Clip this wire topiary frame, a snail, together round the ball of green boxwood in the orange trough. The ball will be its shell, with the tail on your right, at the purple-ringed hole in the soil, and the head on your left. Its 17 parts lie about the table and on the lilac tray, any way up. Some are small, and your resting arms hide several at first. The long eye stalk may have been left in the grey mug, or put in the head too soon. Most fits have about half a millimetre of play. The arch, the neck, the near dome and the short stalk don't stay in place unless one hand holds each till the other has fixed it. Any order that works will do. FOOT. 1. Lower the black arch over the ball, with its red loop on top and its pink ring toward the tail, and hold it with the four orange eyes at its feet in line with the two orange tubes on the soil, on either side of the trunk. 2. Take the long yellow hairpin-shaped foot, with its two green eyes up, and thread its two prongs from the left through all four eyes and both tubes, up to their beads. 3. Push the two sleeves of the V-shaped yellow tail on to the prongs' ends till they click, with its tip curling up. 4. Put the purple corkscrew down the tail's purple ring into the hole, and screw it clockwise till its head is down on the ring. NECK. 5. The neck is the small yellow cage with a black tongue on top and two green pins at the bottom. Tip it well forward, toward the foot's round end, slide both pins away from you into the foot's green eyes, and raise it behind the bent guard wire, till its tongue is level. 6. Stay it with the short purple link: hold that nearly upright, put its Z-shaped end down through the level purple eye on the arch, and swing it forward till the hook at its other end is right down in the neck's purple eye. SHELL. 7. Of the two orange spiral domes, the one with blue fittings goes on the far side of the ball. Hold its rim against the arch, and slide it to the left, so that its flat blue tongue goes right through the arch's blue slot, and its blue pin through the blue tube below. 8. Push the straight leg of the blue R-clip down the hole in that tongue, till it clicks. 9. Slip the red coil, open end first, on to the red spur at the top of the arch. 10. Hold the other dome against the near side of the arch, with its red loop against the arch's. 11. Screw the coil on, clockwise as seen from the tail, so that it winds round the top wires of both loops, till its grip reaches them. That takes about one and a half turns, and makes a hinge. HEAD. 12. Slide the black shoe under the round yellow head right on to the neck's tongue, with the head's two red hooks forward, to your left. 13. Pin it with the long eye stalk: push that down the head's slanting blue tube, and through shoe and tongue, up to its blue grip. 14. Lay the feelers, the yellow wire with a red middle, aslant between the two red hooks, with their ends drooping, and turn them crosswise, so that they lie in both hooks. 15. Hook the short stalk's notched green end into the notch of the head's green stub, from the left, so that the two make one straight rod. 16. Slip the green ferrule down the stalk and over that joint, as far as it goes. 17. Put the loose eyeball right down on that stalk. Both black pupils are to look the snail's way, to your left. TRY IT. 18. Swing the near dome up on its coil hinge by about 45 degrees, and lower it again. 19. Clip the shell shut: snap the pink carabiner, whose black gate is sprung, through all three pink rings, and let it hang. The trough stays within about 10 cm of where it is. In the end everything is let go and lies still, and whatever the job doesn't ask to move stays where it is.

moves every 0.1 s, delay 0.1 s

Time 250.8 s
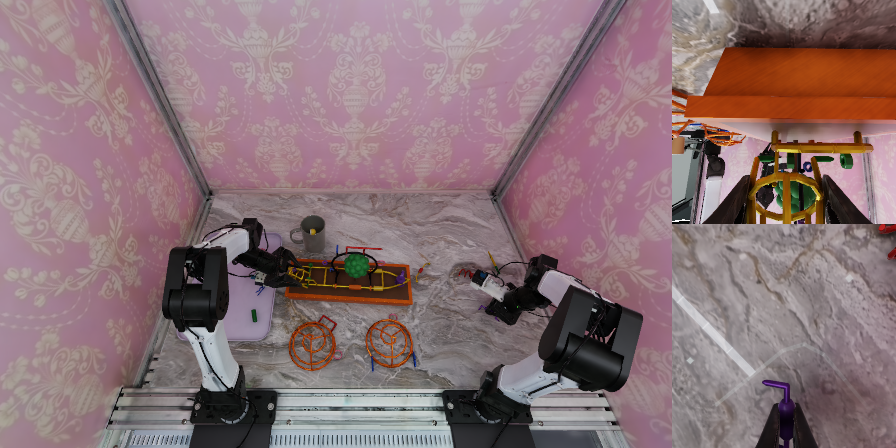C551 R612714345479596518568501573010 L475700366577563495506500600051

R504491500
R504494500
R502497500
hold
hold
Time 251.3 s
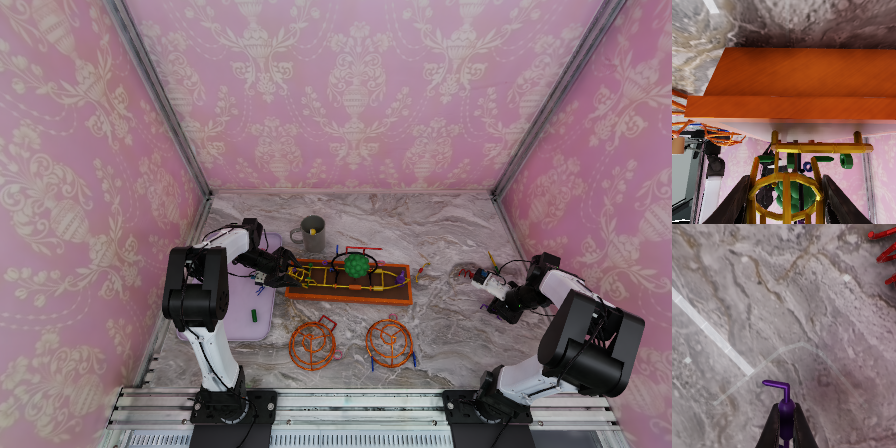C551 R612711345480596518568500573010 L475700366577563495506500600051

hold
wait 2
R489496509501497497491
R478493518502494494491
R460487526505491491491
R452483531507491489491
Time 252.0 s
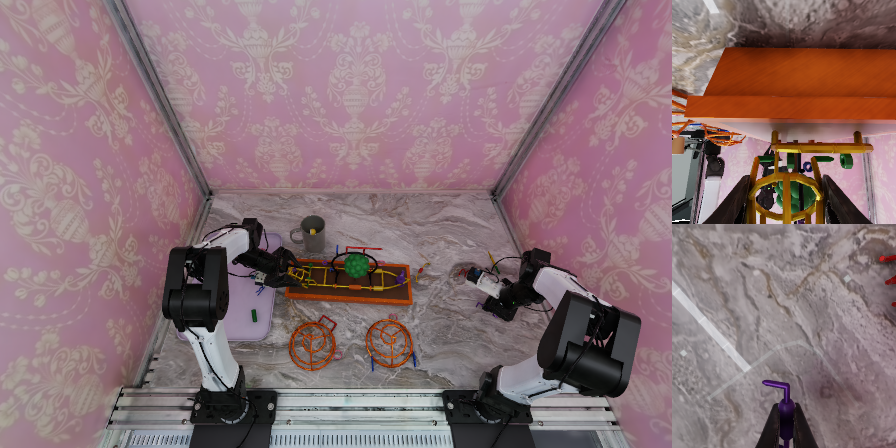C551 R607710348482597517562498578010 L475700366577563495506500600051

R445480529509493490491
R442478528511496491491
R439477521513498493491
R436474517515499495491
R434472510516500499491
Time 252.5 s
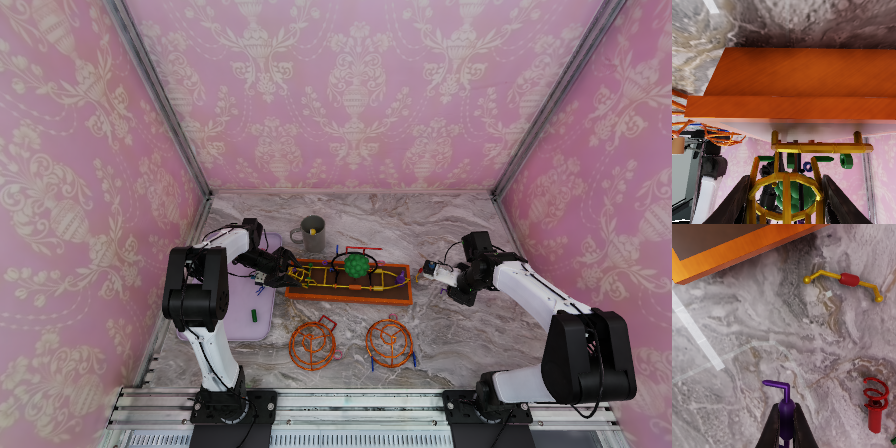C551 R583703355489597523544484588010 L475700366577563495506500600051

R433470507517500502491
R433469499517500505491
R433467494517500508491
R434465487517501511491
R435463483516501513491
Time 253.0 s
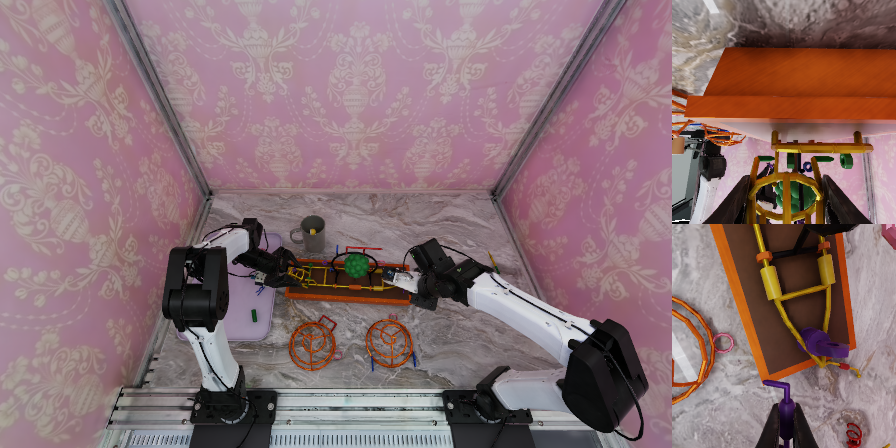C551 R551692351484591539530467590010 L475700366577563495506500600051

R437462477514501516491
R439461473513501519491
R435473484510501520491
R429484497509501520491
R426503522507502519491
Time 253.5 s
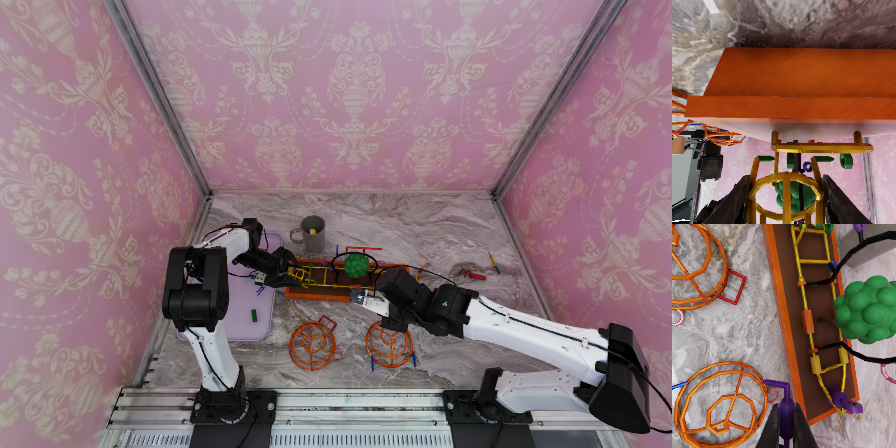C551 R528682337468582546525460588010 L475700366577563495506500600051

R426519538506502517491
R429526543506501517491
R430525541507499519491
R440515536507498519491
R449508530507497518491
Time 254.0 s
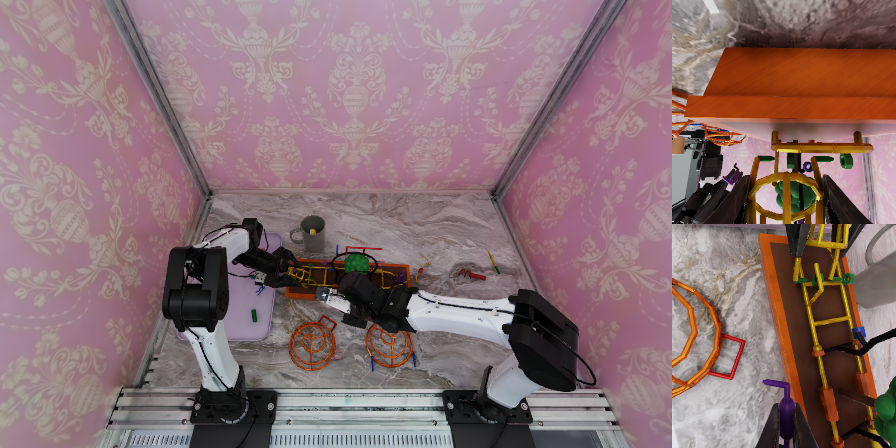C551 R504697346459578548528460587010 L475700366577563495506500600051

R463496521507498515491
R474490515506499512491
R482488510505499510491
R486490508504500508491
R488493507503500506491
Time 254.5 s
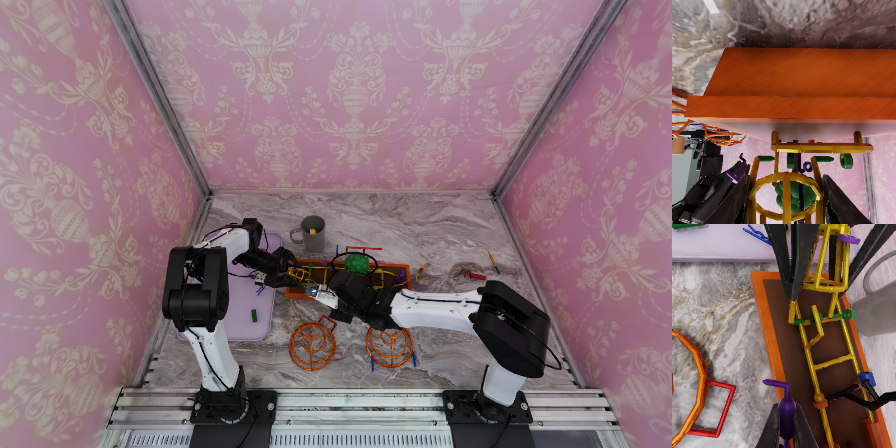C551 R495699351451572550530460587010 L475700366577563495506500600051

R490495506502500506491
R491496506502500505491
R494498504501500503491
R497499503
R499499502
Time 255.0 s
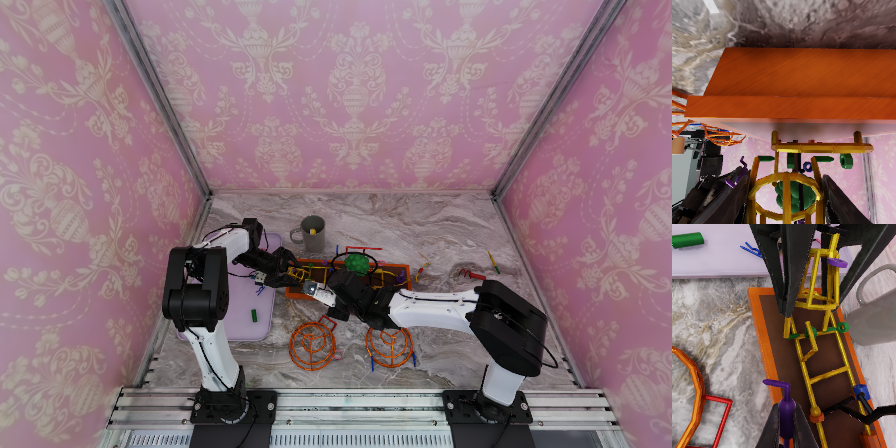C551 R493698352448568551531459586010 L475700366577563495506500600051

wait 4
L500500503
L499499506
L499499507
L500499506
L500501504
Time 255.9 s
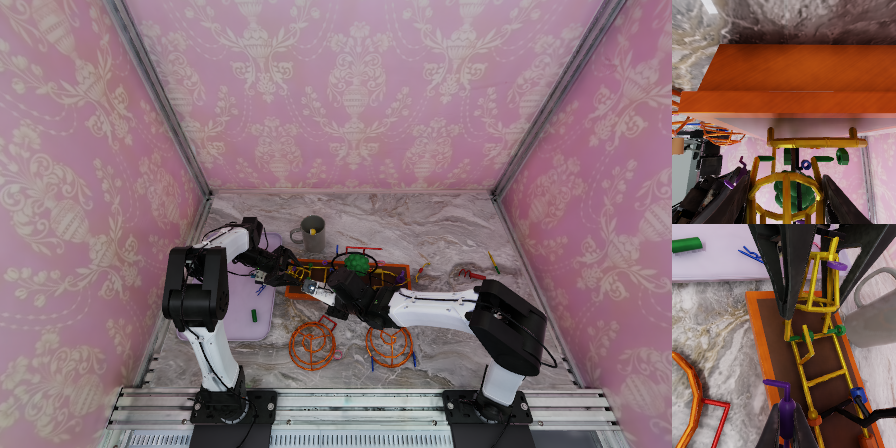C551 R492698353448568552532459586010 L475699367577563496506499600051

L500503502
L500503502
L500503502
L500503501
L500503500
hold
